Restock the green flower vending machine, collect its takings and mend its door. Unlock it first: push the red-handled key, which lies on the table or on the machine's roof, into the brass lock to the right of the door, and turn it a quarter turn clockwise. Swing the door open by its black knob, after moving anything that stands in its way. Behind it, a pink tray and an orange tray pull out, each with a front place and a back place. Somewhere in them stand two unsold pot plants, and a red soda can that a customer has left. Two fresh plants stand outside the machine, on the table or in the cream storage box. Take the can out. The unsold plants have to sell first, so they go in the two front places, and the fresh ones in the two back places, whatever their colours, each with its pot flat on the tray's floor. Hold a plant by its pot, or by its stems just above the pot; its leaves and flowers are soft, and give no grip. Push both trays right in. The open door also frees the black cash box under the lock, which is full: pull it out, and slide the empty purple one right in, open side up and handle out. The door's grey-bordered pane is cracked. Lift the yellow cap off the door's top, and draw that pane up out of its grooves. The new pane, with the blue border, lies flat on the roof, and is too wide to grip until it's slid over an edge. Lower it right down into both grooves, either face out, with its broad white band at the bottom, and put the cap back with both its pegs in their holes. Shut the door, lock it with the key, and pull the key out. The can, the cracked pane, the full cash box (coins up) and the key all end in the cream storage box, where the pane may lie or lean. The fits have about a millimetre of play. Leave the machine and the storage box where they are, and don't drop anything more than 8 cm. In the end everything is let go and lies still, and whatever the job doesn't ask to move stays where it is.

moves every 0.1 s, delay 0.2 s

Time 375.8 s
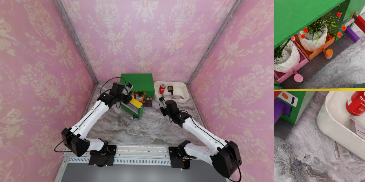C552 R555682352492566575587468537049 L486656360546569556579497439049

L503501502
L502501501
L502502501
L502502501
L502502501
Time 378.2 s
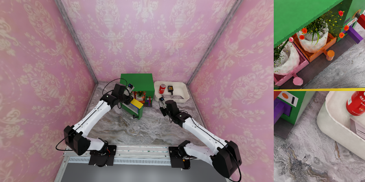C552 R555682352492566575587468538049 L488660362546569556579498439049

hold
hold
hold
L501505501
L501508502499499500490
L501507502
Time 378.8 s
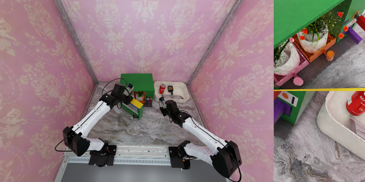C552 R555682352492566575587468538050 L487659361546568557579498439049

L501507503
L502508503
L501509502
L501509502
L501509501
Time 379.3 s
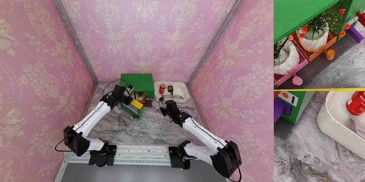C552 R556682352492566575587468538050 L487662362546568557579498439049

L501508501501500499490
L500506501
L500506501
L500506501
L500506501
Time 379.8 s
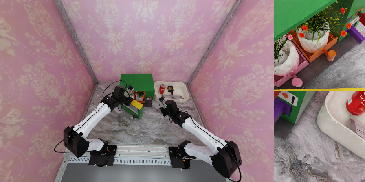C552 R556682352492566575587468538050 L487663362546567558580498439049

L500506501
L500506501
L500506501
L500506501
R497501502498501508500 L505505506499493501490
R495503504497502516500 L510504512500486500490
R493504506495503522500 L513503518500480500490
R491504508494504526500 L513503521499477500490
R488502509495504529500 L512503522499476501490
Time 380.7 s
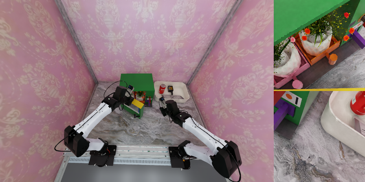C552 R555683352488567574589474538050 L489663363542566562584498446049

R486502510495503530500 L512503523499476501490
R485503510494503530500 L510504523499476501490
R485500511494503531500 L509504524499477501490
R484499511495503531500 L507504522499479501490
R485498510495503531500 L506504520499481501490
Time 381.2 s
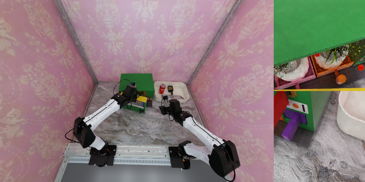C552 R553686354474566570594502533050 L493663370524565572596498471049

R485498510495503531500 L504504517499484502490
R485497511495503531500 L504504515499486502490
R486496512496503531500 L504504513498488501490
R486494512496503531500 L504504512498490501490
R487493512497503531500 L503504508499493501490
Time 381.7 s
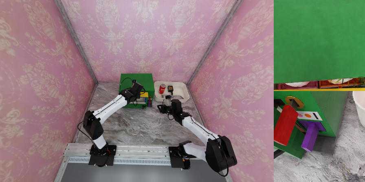C552 R549688357455559567589539525050 L495663378504565576600498496049

R487491512497503531500 L503505505499496502490
R488491512497503531500 L502504505500497501490
R488490513497504531500 L502504505500497501490
R489489513498504531500 L502504505500497501490
R490488513498504531500 L502504505500497501490
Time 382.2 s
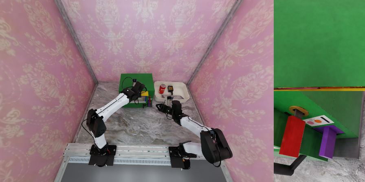C552 R546691359441547566572568515050 L496663379501567575600498501049

R491486513499504531500 L502504505501497501490
R492485513499504531500 L502504505501497501490
R492484513500504530500 L502504505501497501490
R493483512500504530500 L502504505501497501490
R495481510502503523500 L502504505501497501490
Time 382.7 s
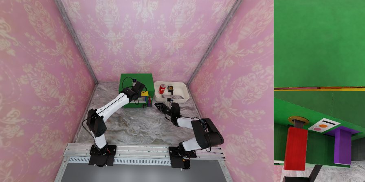C552 R543694362433531567545589504050 L496663379500567574600499501049

R495481508502502522500 L502504505501497501490
R495481508502502523500 L502504505501497501490
R496487507502502520500 L502504505501497501490
R495490505500502520500 L502504505501497501490
R494487505500503522500 L502504505501497501490
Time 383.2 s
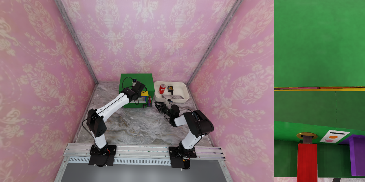C552 R542693366431515571520598499050 L496663379500567574600499501049

R496486506501503519500 L502504505501497501490
R499488505502503514500 L502504505501497501490
R502485505504503509500 L502504505501497501490
R502488505505502506500 L502504505501497501490
R502492504504502504500 L502504505501497501490
